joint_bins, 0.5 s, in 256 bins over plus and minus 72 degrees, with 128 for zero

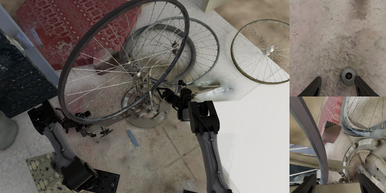R joints 16 181 103 52 -37 49, 530 27 191, 54 77 -35, 16 -50 -85, 72. L joints 52 192 115 -20 39 105, 302 450 28, 43 -47 -77, -77 -64 -4, 57. Camera 42 28 1194, 40 8 -91, 21 -98 0

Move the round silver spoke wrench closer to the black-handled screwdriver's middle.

125 127 115 134 126 127 201 128 128 128 128 128 128 161
